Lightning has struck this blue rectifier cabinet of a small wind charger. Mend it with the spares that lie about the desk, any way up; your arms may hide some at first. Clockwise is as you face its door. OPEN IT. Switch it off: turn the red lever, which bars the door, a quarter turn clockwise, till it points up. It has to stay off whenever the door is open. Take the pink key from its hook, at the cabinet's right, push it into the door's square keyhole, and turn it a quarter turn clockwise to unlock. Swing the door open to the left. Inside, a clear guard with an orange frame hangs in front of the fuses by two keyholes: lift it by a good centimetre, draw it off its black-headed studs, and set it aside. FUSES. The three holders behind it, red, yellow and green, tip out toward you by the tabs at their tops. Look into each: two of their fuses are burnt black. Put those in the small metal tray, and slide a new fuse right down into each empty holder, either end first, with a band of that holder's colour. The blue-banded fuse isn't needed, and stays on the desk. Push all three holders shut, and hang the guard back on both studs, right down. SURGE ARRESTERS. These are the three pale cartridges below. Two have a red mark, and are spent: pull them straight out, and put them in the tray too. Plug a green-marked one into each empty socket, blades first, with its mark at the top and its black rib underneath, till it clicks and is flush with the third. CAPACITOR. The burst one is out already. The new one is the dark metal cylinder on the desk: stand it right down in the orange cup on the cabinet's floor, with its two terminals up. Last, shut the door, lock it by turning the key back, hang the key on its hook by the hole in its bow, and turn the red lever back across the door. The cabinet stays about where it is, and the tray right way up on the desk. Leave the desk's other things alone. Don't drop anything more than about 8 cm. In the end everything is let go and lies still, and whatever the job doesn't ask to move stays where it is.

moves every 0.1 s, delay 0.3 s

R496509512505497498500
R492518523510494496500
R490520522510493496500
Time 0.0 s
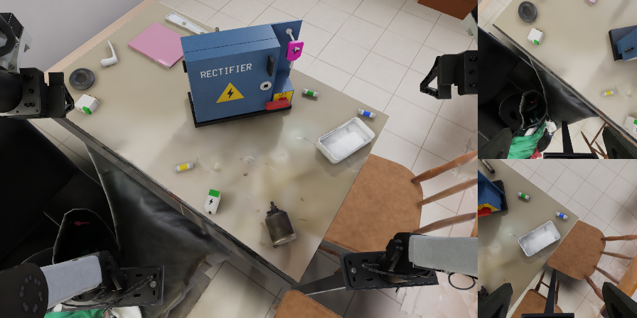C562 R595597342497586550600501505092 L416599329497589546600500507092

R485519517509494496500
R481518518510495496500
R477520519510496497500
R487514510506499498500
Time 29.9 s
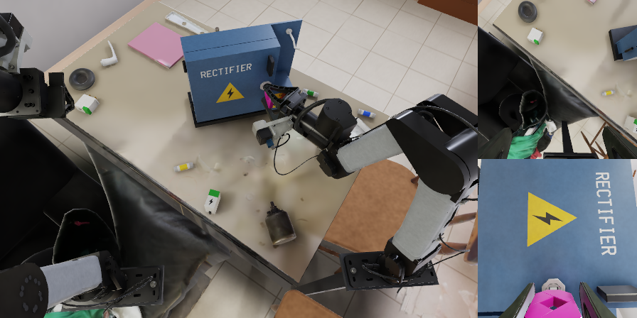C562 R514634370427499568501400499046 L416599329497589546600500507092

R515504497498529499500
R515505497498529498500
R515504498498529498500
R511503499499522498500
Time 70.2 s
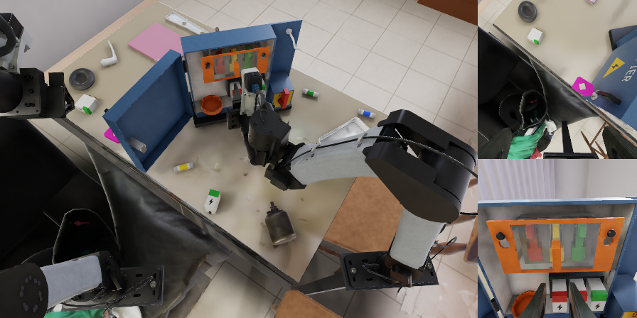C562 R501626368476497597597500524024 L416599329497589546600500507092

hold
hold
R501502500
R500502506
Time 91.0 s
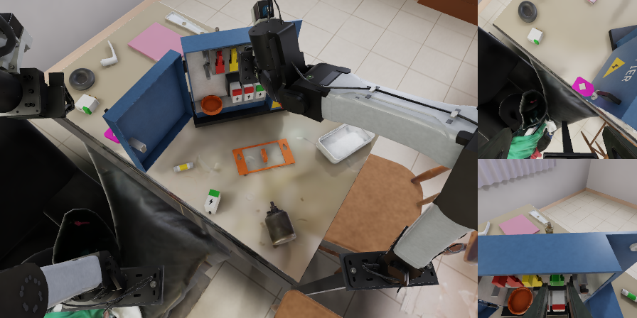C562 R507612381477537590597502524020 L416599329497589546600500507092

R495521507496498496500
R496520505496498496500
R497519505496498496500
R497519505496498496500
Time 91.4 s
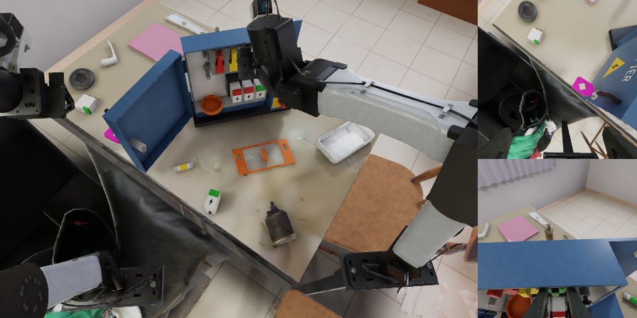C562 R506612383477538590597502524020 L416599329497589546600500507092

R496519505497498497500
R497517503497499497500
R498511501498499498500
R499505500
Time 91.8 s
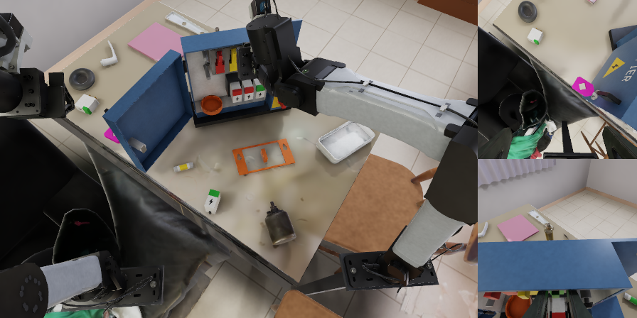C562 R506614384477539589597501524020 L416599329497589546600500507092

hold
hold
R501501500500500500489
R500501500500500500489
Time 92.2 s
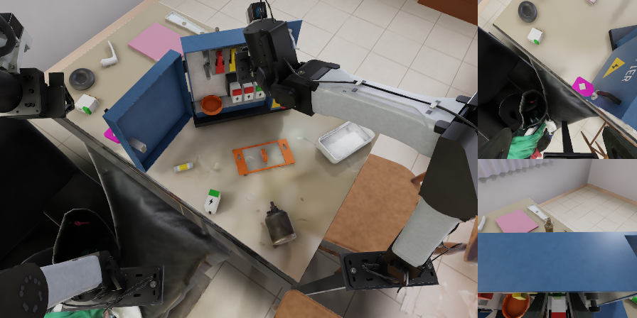C562 R506617384477541588597500525020 L416599329497589546600500507092

R500501500500500500495
hold
hold
hold
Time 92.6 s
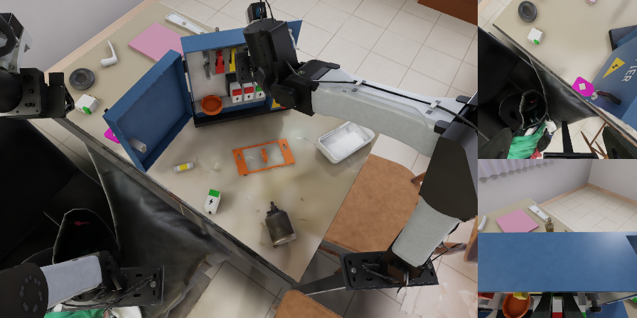C562 R505617384476541588597500526011 L416599329497589546600500507092

R500502495504500501500
R500503489508500502500
R501506485512500503500
R504509481513500502500
R506512478513500501500
R506515476513500500500
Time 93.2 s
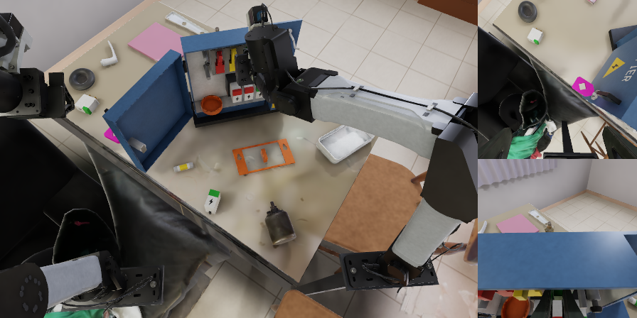C562 R505617384476534591597501525011 L416599329497589546600500507092

R507519476512500500500
R506523476512500499500
R505526480512501498500
R504528484512501498500
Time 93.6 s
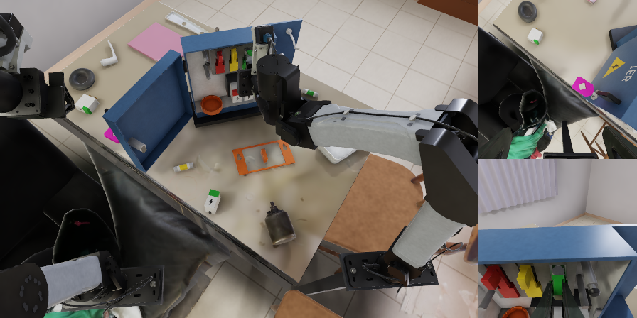C562 R506618382474515596597503525011 L416599329497589546600500507092

R503529486510502497500
R502531488508502497500
R502531490505501496500
R501532492503501495500
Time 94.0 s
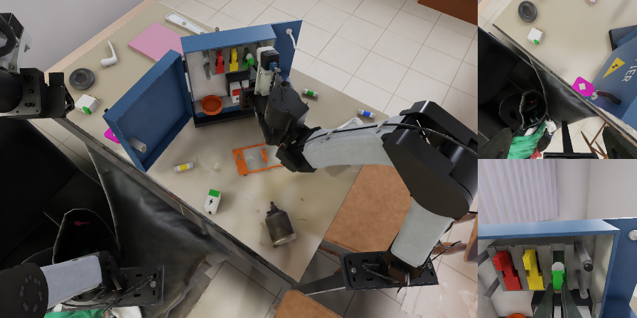C562 R507620377474491596596504527009 L416599329497589546600500507092

R501530493499501494500
R501528494496500493500
R500527495495500493511
R500527495495500494511
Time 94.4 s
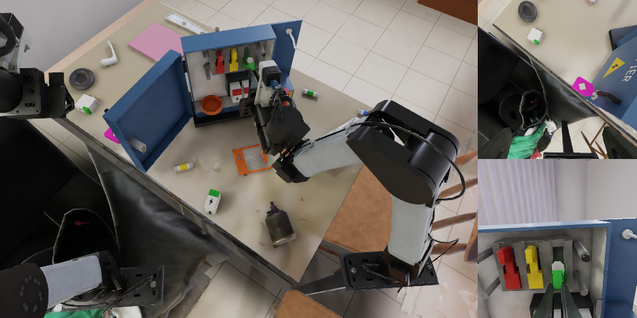C562 R508622375475478594596504526009 L416599329497589546600500507092

R500521495496500496506
R500511495497500497500
R499507496
R499503497
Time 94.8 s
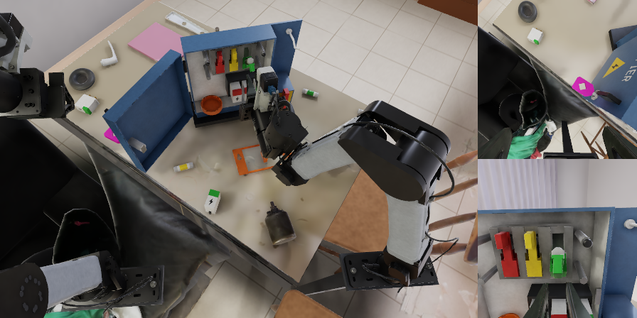C562 R508627375475481595597500526019 L416599329497589546600500507092

R502498491497500500500
R504495486495500500500
R506486481495500501500
R508472481497501505500
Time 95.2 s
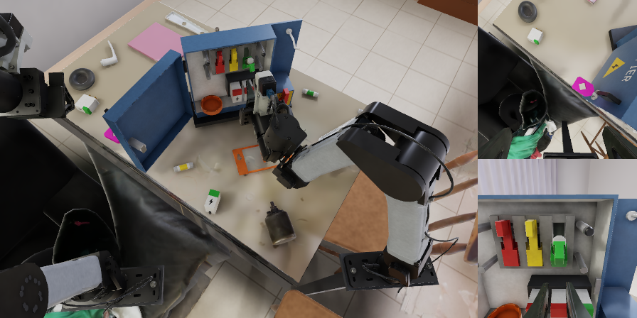C562 R508630374474484595597498526019 L416599329497589546600500507092

R499466485492501505500
R489466489486502503500
R481456492484502506500
R476442495486503511500
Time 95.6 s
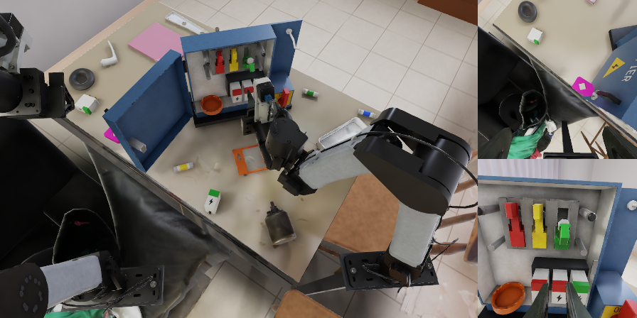C562 R508632368473497596596492527019 L416599329497589546600500507092

R482442513487504513500
R489448527488505513500
R493458526493504513500
R493467527493502511500
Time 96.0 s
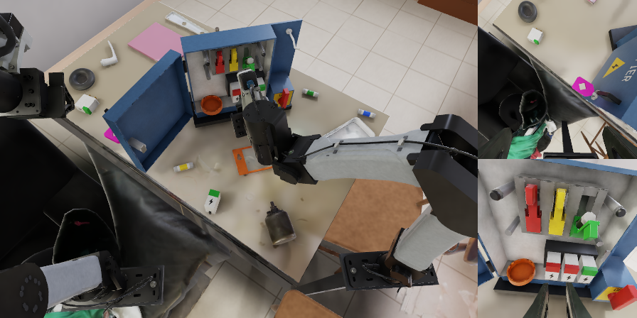C562 R503630365475525594595487528019 L416599329497589546600500507092

R491480524491500507500
R490483524490500506500
R490481521493500507500
R490482518497500508500
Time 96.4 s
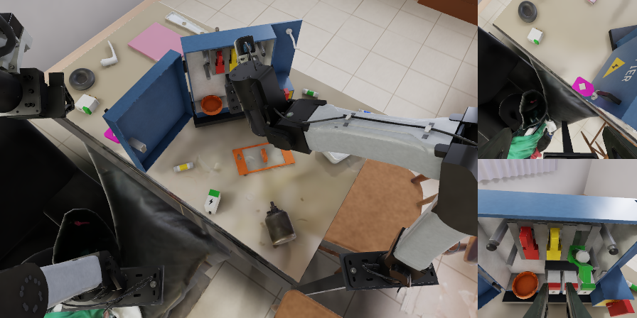C562 R501621371479535591596493525019 L416599329497589546600500507092

R492485516500500507500
R494489515500500506500
R496490515500500505500
R496489515500500505500
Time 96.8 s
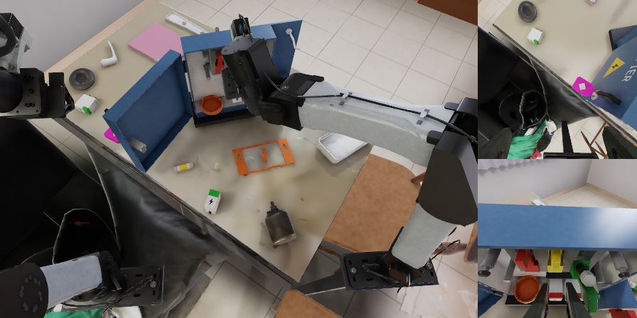C562 R499619376479542588597495526019 L416599329497589546600500507092

R496488515501500505500
R496488513501500505500
R497488510501500504500
R498487509501500504500
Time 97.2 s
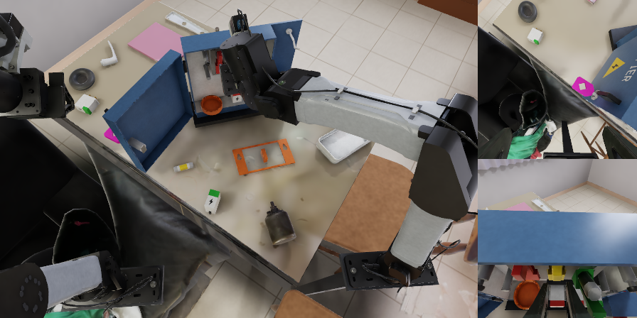C562 R498620379478543588597496526019 L416599329497589546600500507092

R499487508502500504500
R499487507502500504500
R499488507501500504500
R498489506501500504500
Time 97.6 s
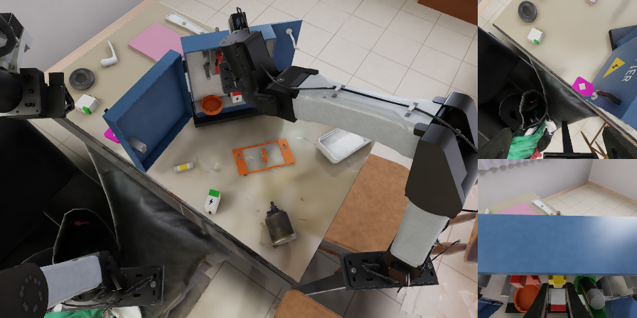C562 R498620380478543587597497526019 L416599329497589546600500507092

R499492504
R499498501
hold
hold
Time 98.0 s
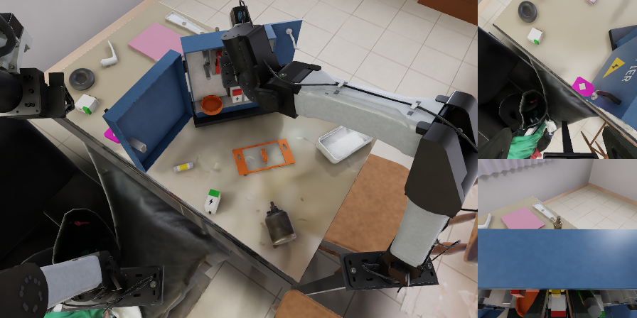C562 R498617382477542588597499526019 L416599329497589546600500507092

R500500500500501500490
R500500500500501500490
R501500500500501500495
hold
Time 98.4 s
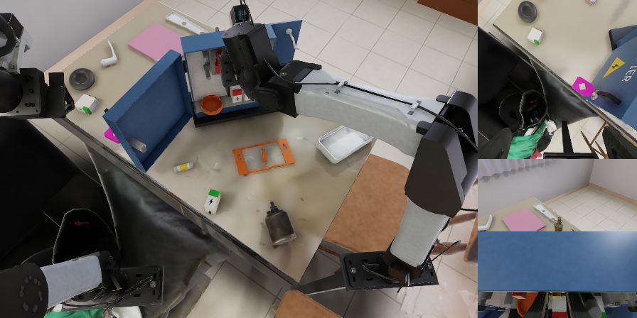C562 R497617382476541588597500526016 L416599329497589546600500507092

hold
hold
R500501495504501501500
R500502490508500502500
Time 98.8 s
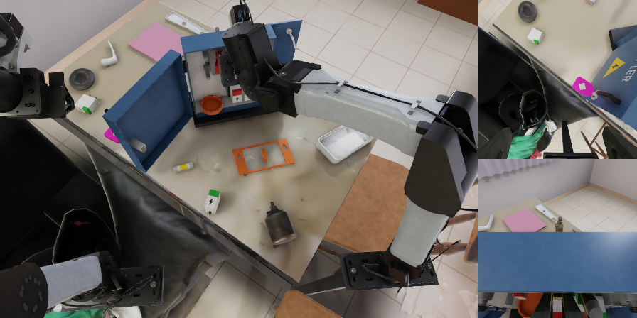C562 R497617382476541588596500526011 L416599329497589546600500507092

R502506485513500503500
R504508481514499502500
R506512477514498500500
R507515475514498499500
R507519475513498498500
